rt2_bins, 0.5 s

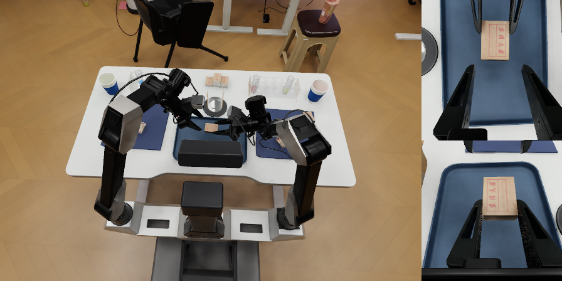R 305 -37 103, 9 93 -37, 100 -9 0, 36. L 308 28 135, -6 -66 -75, -100 8 1, 50. Camera -177 -21 909, 47 1 -88, 2 -100 1

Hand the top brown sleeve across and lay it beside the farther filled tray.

0 128 128 128 128 128 128 162 129 116 116 128 128 126 117
